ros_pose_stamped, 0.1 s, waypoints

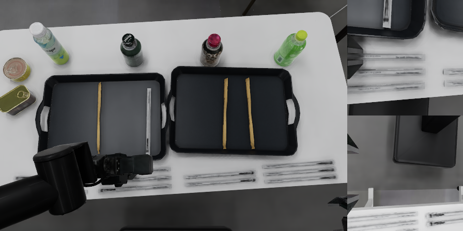R 236 -414 104, -2 31 -95, 100 8 0, 60. L 359 136 19, 2 -31 -95, -100 -7 0, 9. Camera 300 3 869, 26 1 -96, 0 -100 -1
right_pose: {position: {x: 0.2362, y: -0.4139, z: 0.1041}, orientation: {x: -0.671, y: -0.724, z: -0.108, w: 0.117}}
right_gripper: {position: 0.0597}
left_pose: {position: {x: 0.3588, y: 0.1360, z: 0.0186}, orientation: {x: 0.721, y: -0.674, z: 0.116, w: 0.106}}
left_gripper: {position: 0.0095}

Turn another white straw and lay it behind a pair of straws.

right_pose: {position: {x: 0.2367, y: -0.4135, z: 0.1035}, orientation: {x: -0.672, y: -0.723, z: -0.107, w: 0.117}}
right_gripper: {position: 0.0601}
left_pose: {position: {x: 0.3582, y: 0.1360, z: 0.0268}, orientation: {x: 0.722, y: -0.674, z: 0.116, w: 0.106}}
left_gripper: {position: 0.0159}
